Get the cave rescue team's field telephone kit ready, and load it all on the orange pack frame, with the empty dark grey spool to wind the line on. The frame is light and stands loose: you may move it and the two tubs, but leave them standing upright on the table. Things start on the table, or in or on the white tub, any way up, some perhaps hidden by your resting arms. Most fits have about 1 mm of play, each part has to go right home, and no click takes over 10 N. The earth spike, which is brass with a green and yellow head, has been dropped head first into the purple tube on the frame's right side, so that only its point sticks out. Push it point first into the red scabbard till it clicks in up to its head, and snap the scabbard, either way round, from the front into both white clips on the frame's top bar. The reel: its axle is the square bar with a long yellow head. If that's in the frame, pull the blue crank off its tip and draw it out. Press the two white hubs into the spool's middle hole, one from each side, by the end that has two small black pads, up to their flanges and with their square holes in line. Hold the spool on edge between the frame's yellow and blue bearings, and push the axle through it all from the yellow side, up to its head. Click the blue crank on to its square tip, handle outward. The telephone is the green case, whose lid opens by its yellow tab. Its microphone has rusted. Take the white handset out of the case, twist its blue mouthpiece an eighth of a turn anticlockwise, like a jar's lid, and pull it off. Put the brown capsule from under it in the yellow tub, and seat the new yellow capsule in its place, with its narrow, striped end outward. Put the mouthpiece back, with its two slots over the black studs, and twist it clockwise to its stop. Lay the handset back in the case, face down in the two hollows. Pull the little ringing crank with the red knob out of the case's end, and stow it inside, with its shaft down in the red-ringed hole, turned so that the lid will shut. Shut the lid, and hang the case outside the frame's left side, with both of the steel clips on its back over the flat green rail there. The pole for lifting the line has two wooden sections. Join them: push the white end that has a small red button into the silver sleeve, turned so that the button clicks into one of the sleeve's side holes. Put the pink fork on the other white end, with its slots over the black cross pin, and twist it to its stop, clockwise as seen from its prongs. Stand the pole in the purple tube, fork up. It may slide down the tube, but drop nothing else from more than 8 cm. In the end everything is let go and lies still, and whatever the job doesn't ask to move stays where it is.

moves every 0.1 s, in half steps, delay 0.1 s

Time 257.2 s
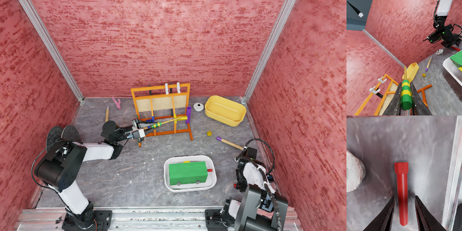C550 R586721319527596498499499400039 L483659365597485520525571434016

R502502508
R501500506
R500500504
hold
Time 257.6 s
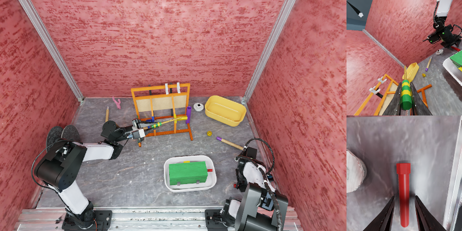C550 R587721319527596499500499400039 L483659365597485520525571434016

hold
R501498502500498500468
R501498502500498500468
R501498502500498500484
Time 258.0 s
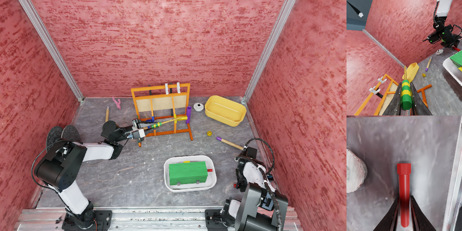C550 R587721319527596499500499400020 L483659365597485520525571434016

R501498502501500502490
R501498502501500502490
R499498503501500502490
R499498503
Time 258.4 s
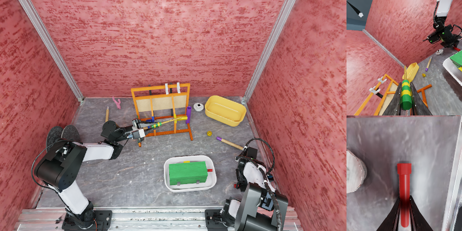C550 R587721319527596499501499400017 L483659365597485520525571434016

hold
R498480504
R498462504
R498442504
R501428509
R499428506
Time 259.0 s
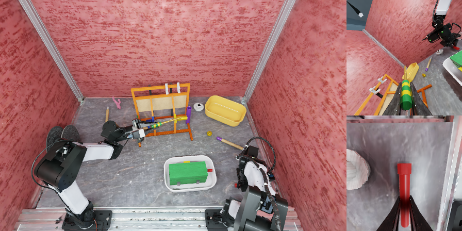C550 R587717319527596499501499400017 L483659365597485520525571434016

R496434498
R496456493
R496472493
R494484494
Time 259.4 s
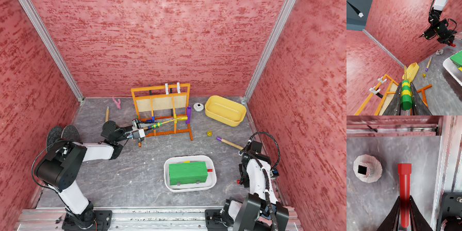C550 R587709320528596499501499400017 L483659365597485520525571434016

R496486500
R499484506
R500484507
R500484507
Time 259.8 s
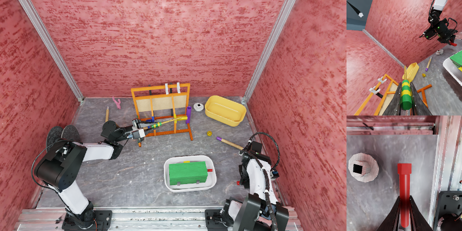C550 R587709319527596497501497400017 L483659365597485520525571434016

R500484507
R501484509
R501484509
R501484509
R501484509
R501484509
R500486507
R499492506
R497496502
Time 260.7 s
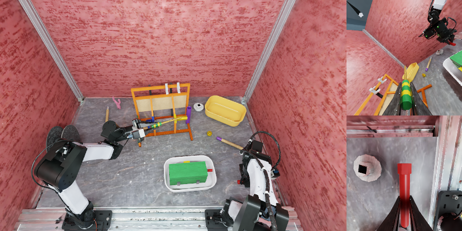C550 R587708319527596499501499400017 L483659365597485520525571434016

hold
R497500502
R498500504
R498498504
